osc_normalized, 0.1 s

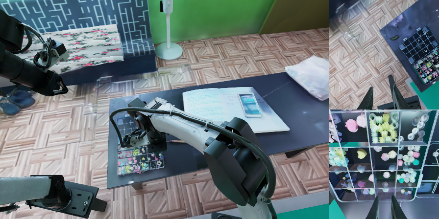R 231 28 37, 0 -1 -100, 95 31 -1, 15. L 276 334 265, 37 -11 -92, -27 -96 1, 26. Camera -3 -44 674, 54 10 -84, 18 -98 0

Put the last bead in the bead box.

[0.015, -0.022, 0.075, 0.010, -0.006, 0.001, 0.70, 0.000, 0.000, 0.000, 0.000, 0.000, 0.000, 0.42]
